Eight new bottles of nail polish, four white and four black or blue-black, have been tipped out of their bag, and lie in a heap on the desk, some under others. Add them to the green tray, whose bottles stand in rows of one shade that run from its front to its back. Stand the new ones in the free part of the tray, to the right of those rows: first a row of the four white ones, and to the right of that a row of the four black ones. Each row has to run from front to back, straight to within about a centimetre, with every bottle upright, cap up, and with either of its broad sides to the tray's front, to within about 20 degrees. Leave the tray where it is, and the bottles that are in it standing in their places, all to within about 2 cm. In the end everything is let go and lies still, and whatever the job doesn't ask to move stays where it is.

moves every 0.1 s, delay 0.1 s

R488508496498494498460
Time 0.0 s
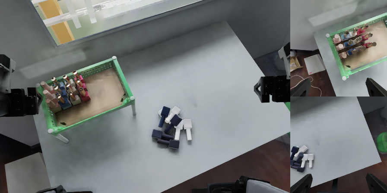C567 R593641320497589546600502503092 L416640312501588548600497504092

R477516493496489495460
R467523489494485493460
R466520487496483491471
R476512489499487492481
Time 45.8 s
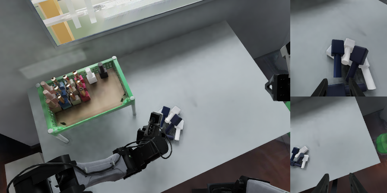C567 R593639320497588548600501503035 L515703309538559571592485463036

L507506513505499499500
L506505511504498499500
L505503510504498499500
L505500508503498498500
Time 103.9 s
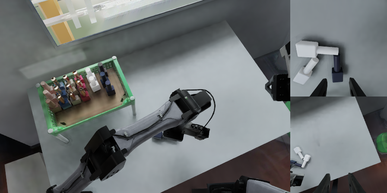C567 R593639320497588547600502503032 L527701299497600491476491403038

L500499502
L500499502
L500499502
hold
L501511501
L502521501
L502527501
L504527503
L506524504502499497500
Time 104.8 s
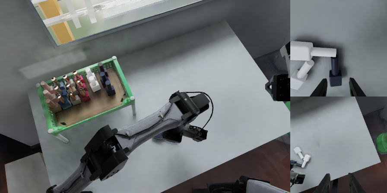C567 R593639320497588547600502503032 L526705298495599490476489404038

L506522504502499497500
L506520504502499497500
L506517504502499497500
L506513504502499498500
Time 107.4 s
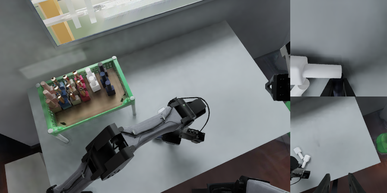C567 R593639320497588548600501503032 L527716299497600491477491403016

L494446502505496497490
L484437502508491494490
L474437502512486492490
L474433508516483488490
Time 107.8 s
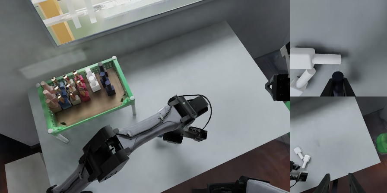C567 R593639320497588548600501503032 L525706298500600494482494402016

L481436515520481485490
L484443519521480484490
L484450520521479484490
L483452521522479484490
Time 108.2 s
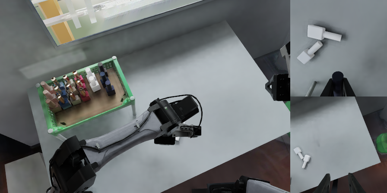C567 R593639320497588548600501503032 L520693298510599507495508400016

L483450522523479483490
L484448522524479482490
L483448522524479481490
L483448522524479481490
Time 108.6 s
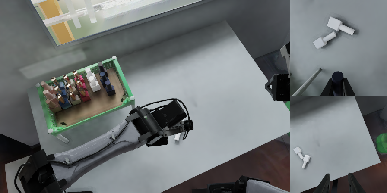C567 R593639320497588548600501503032 L513684301518595525515523404016

L482449522524479480490
L482449522524479480490
L482449521524479480490
L482447521525478480490
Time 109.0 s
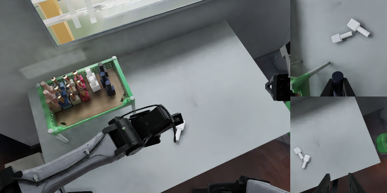C567 R593639320497588548600501503032 L507676304524587544535534413016

L481447521525478479490
L479447521525478479490
L477447521525478478490
L477446521526478478490
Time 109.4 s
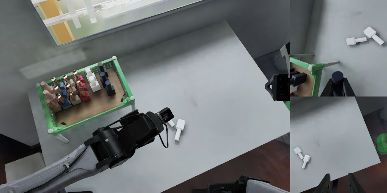C567 R593639320497588548600501503032 L501668307525575561553542427016

L476447521526478478490
L476446521526477478490
L475447520526477477490
L473447519526477477490
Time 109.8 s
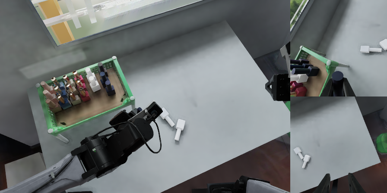C567 R593639320497588548600501503032 L495660311522558578572545447016

L472448519526477477490
L471448519526476476490
L470450519526476476490
L468453518525475475490
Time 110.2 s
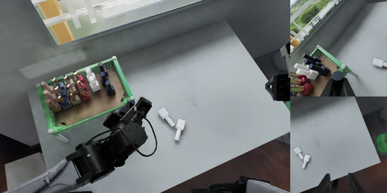C567 R593639320497588548600501503032 L490655315515544589583543465016

L467457518525475475490
L468460517525475474490
L466467518525474474490
L466473519524473474490
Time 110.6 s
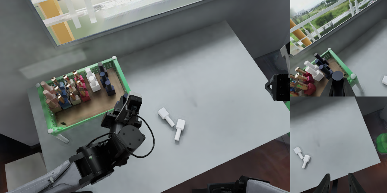C567 R593639320497588548600501503032 L485652319505527596593534486016

L467483520523474475490
L468489519522475476490
L469494518521477477490
L472494516521479477490
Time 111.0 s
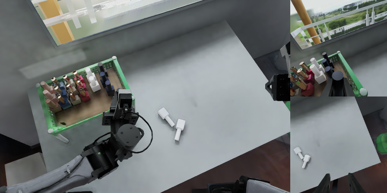C567 R593639320497588548600501503032 L480655325489513598597521508016

L475489511518484480490
L479488506515488484490
L481488502512491487490
L483493501510492490490
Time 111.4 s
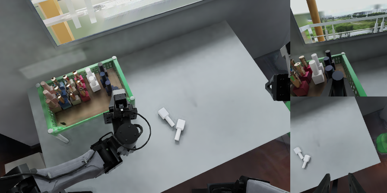C567 R593639320497588548600501503032 L477660328480505598598508520016

L483497501507492493490
L484493501506493494490
L484491501506493494490
L484492501505494495490
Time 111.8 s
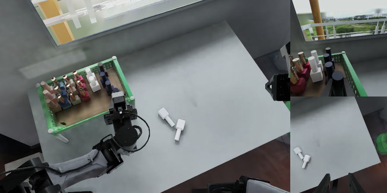C567 R593639320497588548600501503032 L476662328478503598598504521016

L484496501504494496490
L485498501504494496490
L486496501504494496490
L486493501504494496490
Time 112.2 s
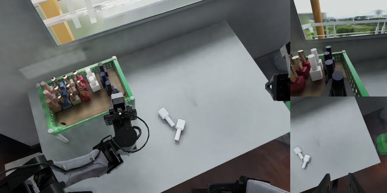C567 R593639320497588548600501503032 L476665328478502598598503522016

L485490500504494496490
L485488500504494496490
L485489500504494496490
L486489500504495496490
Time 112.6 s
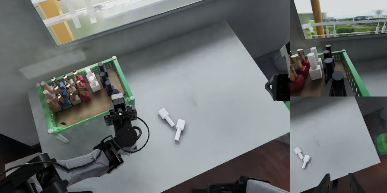C567 R593639320497588548600501503032 L476665328478502597597503522016

L486489500504495496490
L488490500503495497490
L492491500503497498490
L495492499
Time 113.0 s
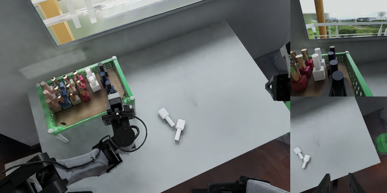C567 R593639320497588548600501503032 L473664329474501597597500526016

L498493499
L499496499
L500497500
hold
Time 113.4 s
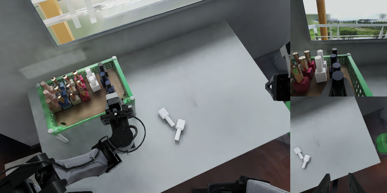C567 R593639320497588548600501503032 L472663328473499596596499527016

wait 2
L500503499
L500506498
L500505498
L501506499
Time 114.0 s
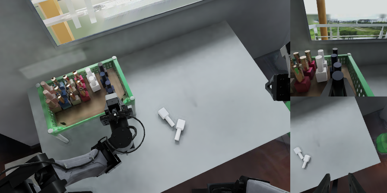C567 R593639320497588548600501503032 L472663328473499596596499527016

L502507500
L502508500
L503510500
L503510500
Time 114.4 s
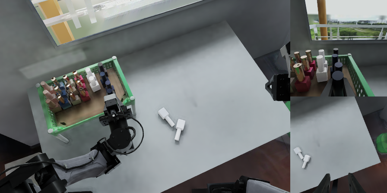C567 R593639320497588548600501503032 L471663328473499596596497527016

L503511501
L503511501
L504511501498500502490
L503511501498500503490
